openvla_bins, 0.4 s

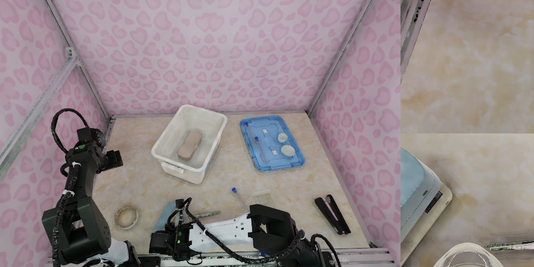R -66 343 814, -9 1 100, 99 -13 9, 74. L -371 128 853, -13 27 95, 93 -29 21, 84. Camera 885, -2 -63 -77

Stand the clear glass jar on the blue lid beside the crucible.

128 128 128 128 128 128 86 128 128 128 128 128 128 227
